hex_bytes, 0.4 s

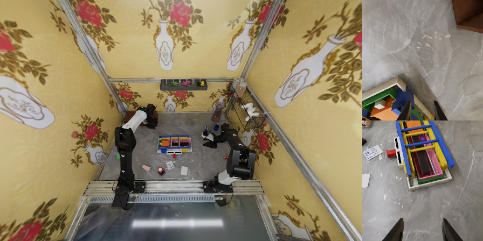R 180 754 418, -72 67 18, 23 0 97, 48. L -238 771 579, 14 98 13, 39 -17 91, 27. Camera 893, 0 76 65, 100 1 0

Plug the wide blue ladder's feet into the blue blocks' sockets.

8008008008008008007DC5EA73D83C8766C154AB8A
